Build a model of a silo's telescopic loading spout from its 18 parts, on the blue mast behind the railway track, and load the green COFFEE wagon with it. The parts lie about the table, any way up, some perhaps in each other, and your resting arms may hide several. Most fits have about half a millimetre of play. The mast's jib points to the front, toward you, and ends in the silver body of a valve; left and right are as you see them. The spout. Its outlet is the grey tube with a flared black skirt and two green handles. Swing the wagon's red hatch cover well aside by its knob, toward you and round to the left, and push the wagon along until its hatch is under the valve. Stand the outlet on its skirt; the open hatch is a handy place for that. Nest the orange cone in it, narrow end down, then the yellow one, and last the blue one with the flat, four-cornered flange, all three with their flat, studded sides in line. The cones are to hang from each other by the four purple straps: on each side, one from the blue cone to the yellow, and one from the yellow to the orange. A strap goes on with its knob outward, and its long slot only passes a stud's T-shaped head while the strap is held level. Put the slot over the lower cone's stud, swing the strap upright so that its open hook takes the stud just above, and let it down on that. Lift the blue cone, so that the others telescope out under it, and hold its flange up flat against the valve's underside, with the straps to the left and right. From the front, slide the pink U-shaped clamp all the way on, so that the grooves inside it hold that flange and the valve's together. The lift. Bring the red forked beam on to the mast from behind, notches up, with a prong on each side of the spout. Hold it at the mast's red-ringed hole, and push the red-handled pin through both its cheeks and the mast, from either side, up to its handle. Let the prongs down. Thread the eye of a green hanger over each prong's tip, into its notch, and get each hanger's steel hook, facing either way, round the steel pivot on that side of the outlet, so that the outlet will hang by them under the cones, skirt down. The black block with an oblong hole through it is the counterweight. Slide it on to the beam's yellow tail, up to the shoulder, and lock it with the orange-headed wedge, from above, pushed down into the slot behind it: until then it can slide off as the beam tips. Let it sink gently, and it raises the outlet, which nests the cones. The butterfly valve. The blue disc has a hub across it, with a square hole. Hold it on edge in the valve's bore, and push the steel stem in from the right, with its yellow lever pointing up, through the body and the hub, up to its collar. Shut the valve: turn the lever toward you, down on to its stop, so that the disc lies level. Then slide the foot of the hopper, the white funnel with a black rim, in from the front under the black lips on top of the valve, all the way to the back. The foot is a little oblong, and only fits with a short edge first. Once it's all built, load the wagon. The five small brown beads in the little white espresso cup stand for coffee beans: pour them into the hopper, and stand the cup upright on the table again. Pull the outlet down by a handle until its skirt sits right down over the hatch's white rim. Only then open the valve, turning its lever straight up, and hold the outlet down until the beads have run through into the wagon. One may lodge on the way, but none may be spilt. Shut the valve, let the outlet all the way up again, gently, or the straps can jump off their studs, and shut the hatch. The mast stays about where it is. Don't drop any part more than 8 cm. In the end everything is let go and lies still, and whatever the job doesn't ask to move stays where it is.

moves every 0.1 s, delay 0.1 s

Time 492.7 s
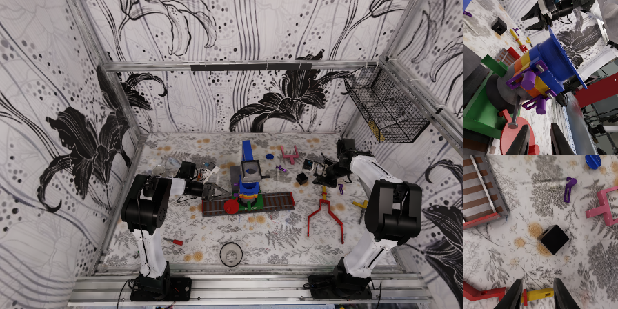C551 R590700386468590528528480594034 L496692364598512488503419441023

R546520496485495480500
R542519495485495481500
R544519494484495481500
R543519492484494481500
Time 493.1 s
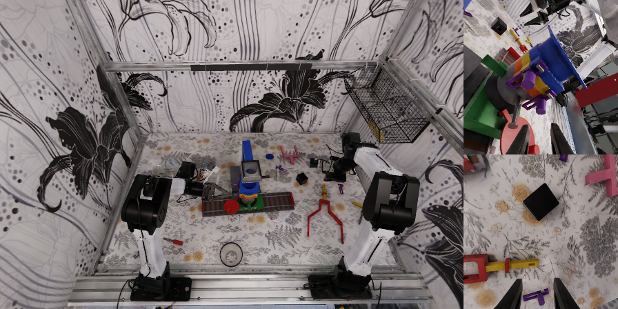C551 R603701390483596522522482596034 L496692364598512488503419441023

R542518492484494482500
R531518490486495487500
R526518487486495489500
R522519487487496491500
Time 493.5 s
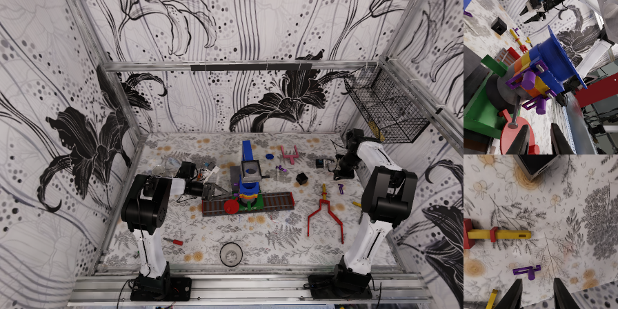C551 R614702391497599514515487598034 L496692364598512488503419441023

R522519488487496491500
R520519489488497492500
R517518489489497493500
R514517489489498494500
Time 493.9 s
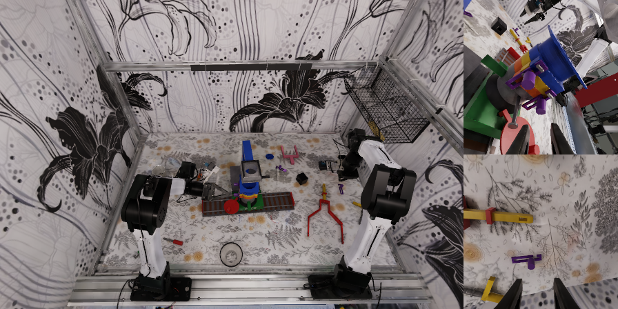C551 R619703391503600509512491599034 L496692364598512488503419441023

R513517489490498494500
R513517490490498494500
R513517490490498495500
R511516490490498496500
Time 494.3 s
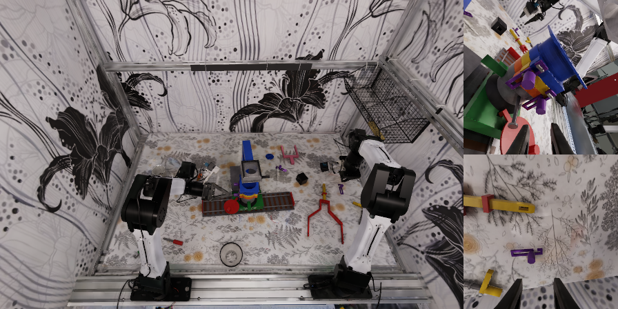C551 R622704391507600506509493599034 L496692364598512488503419441023

R508515490491499497500
R505514489492499497500
R503514489492499498500
R503514490492500498500
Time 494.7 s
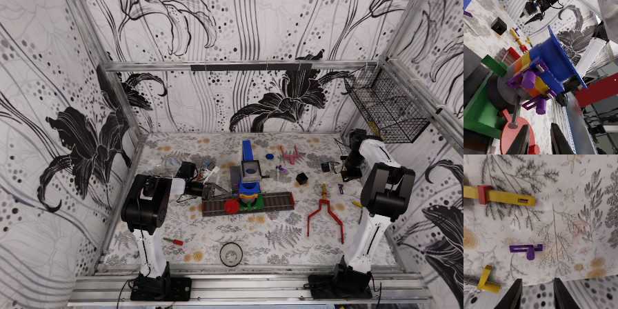C551 R624704391509599505508494599034 L496692364598512488503419441023

R503514490492500498500
R502512491493500499500
R501508494496500499500
R501502497
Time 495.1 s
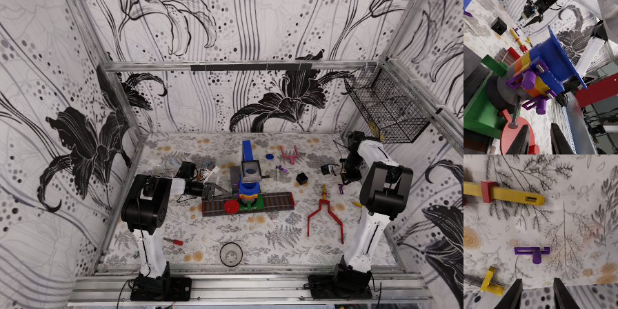C551 R625708389510600499508500600034 L496692364598513488503419441023

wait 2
R500509499
R502516499
R503521500
R504522501499500500500
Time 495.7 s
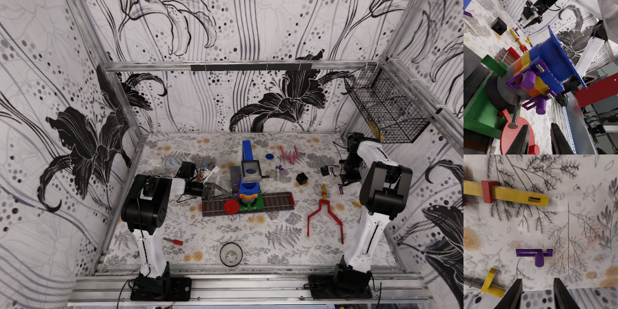C551 R625709388510599498508501600034 L496692364598513488503419441023

R503517502
R503515502
R502512501
R502514500
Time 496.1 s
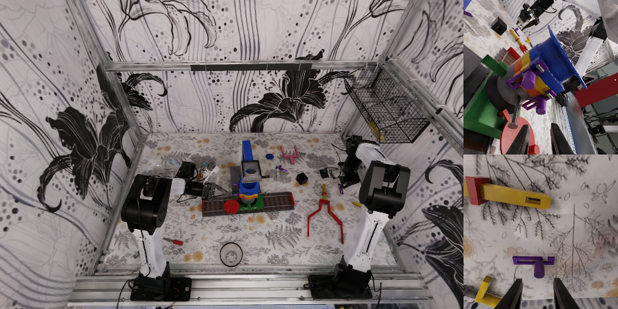C551 R626713388510599498508502600034 L496692364598513488503419441023

R502516499
R502516500
R502515501
R502512501
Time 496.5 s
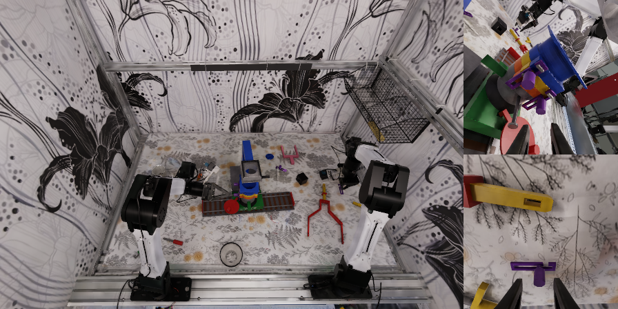C551 R626716388510599497508502600034 L496692364598513488503419441023

R502509500
R502507499
R501507499
R501507498
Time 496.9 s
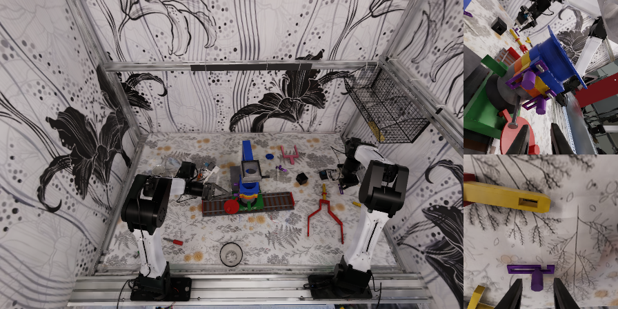C551 R626717389510599498508501600034 L496692364598513488503419441023

R500505499
R500503500
hold
hold
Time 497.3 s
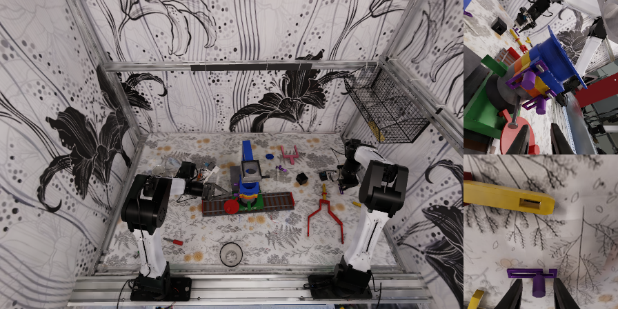C551 R626719388510599498508501600034 L496692364598513488503419441023

hold
hold
hold
R500500499500500500466
R500500499500500500466
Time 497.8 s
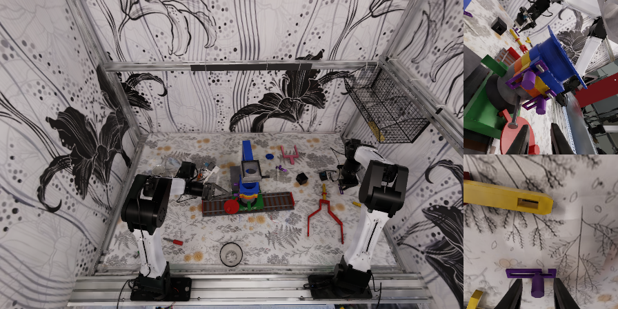C551 R626719389510599498508501600024 L496692364598513488503419441023

R500500499500500500486
R500500499500500500489
R500500499500500500489
R500500499500500500489
R500492499
R500484499
R500470499
R500456499
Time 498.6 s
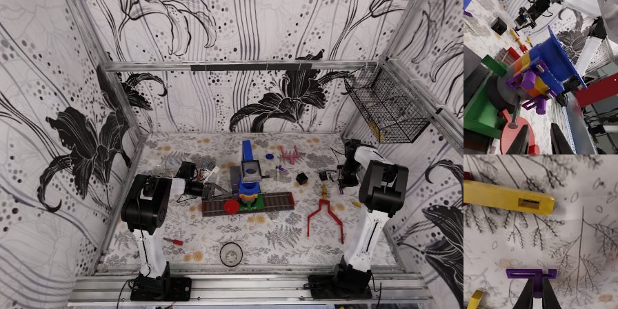C551 R626719388510599497508502600011 L496692364598513488503419441023

R501457502
R501465503
R500474500
R501478502
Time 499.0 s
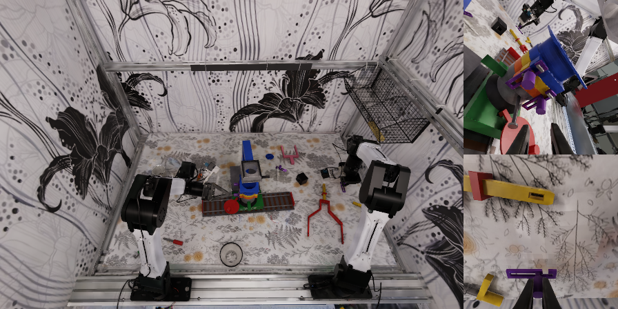C551 R626713387510599495508504600011 L496692364598513488503419441023

R501478504504500499490
R502478505504500499490
R502480505504500499490
R501485504503500499490
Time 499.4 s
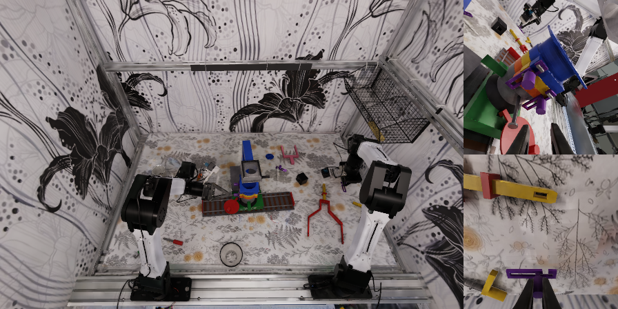C551 R626710387510599495508504600011 L496692364598513488503419441023

R500494502
hold
hold
R501499502
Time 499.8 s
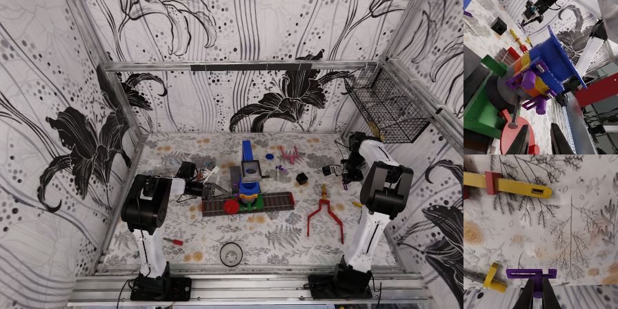C551 R627708388510599497508503600011 L496692364598513488503419441023

R501499502
R501499502
R501499502
R501499502
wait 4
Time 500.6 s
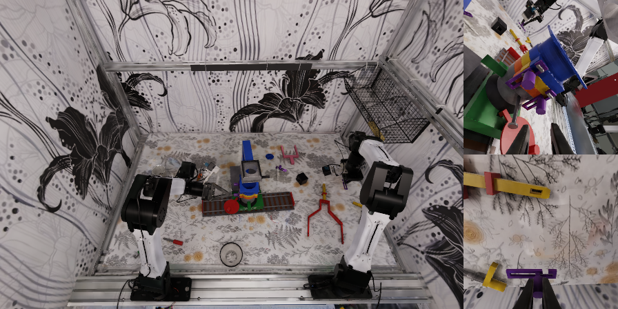C551 R626707388511599497508502600011 L496692364598513488503419441023

R488493501504502504490 L499497501505499502513
R475484501507503507490 L499493502511498503513
R465477501509504510490 L498489503515498504507
R455480497510505514490 L498485503520498504509
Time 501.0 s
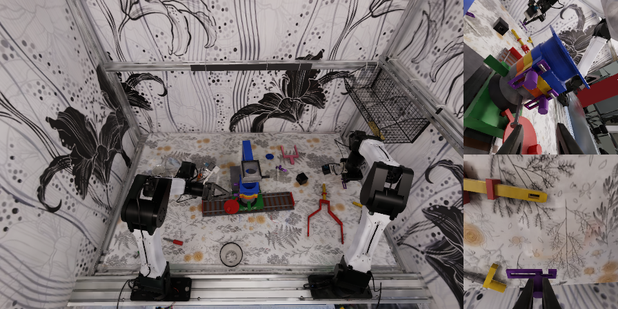C551 R625705389509600500509499600011 L496693365598515489505421439035

R446491493509505517490 L499484503522499503509
R443506490506505518490 L499487503521499503505
R442513490506505520490 L500490504522500502508
R443512493508505521490 L501490504523500501508
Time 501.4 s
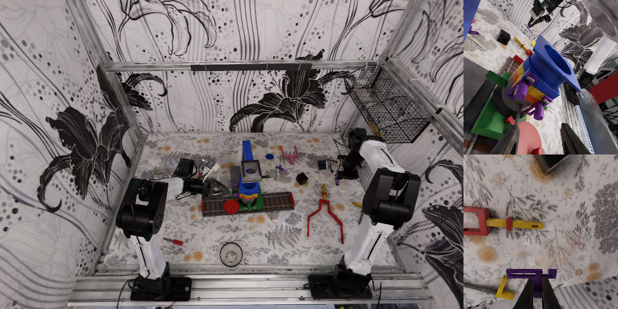C551 R613698387497599511514489598011 L496689366598519493508433426045

R448509495508505519490 L501490504522500501505
R447507497509505520490 L502489503524501500508
R445507497510505522490 L502489502525501499507
R451509496508504520490 L502491501522501499500
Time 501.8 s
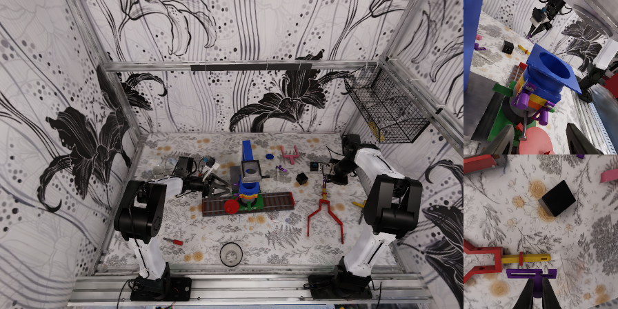C551 R600700384482596519521484597011 L496686368598520497508448415056

R449507496508503522490 L502492501523502498508
R447505498508503524490 L503491502526502497508
R454505496506502521490 L502492500522502498500
R451503495506501523490 L503493499524502497505
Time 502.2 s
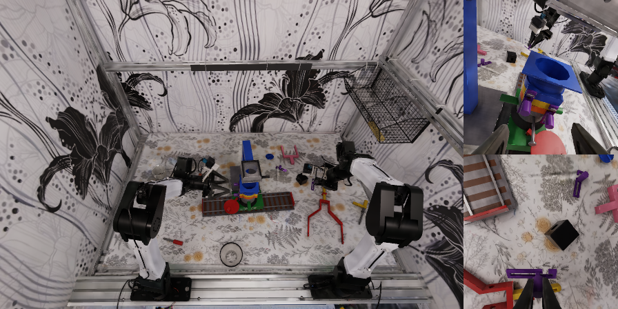C551 R588701382467590527527481595011 L496685370598519499506465407065

R448501495507500526490 L505492499527503496505
R457502495506500521490 L505494498522503496500
R455498495505498523490 L511495497522504496500
R453495496506498525490 L515498496522504496500
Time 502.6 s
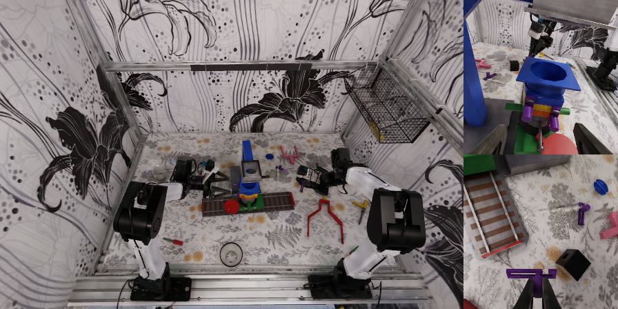C551 R577701380452581533531481593011 L497684370599516501504484401070

R447493492506496529490 L513502495517503497500
R445492489505494531490 L508504497510501498500
R447487491505492532490 L502503500505500499500
R449484491504491532490 L501503500
